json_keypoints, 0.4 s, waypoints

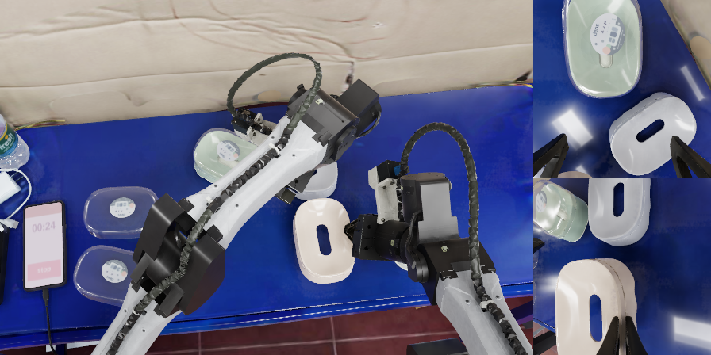R 236 -172 83, 45 42 -79, 0 -88 -47, 8. L 359 -74 96, 30 23 -92, 81 -58 12, 93. Camera -27 -8 932, 40 -4 -92, -10 -100 0
{"right": {"points": [182.1, -222.6, 177.7, 236.1, -159.8, 89.7, 236.2, -184.2, 76.7]}, "left": {"points": [322.9, -102.1, 207.4, 404.7, -106.9, 103.2, 313.8, -41.8, 89.7]}}

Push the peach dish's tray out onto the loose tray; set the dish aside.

{"right": {"points": [183.3, -223.2, 159.6, 240.3, -166.3, 69.9, 239.9, -186.7, 59.6]}, "left": {"points": [329.9, -88.2, 192.8, 409.5, -84.0, 86.7, 316.4, -20.0, 79.7]}}
